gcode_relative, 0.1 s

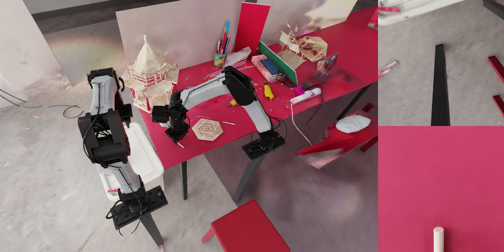R 203 46 25, 1 2 -100, 35 -94 -1, 30. L 268 253 176, -1 0 -100, -22 -97 0, 32. Camera -323 254 836, 56 -28 -78, -46 -89 0

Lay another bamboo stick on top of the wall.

T1 G91 G1 X-0.6 Y-0.2 Z-1.1 A-0.2 B0.2 C0.0 S30.2
T2 G91 G1 X0.0 Y0.0 Z0.0 A0.0 B0.0 C0.0 S33.3
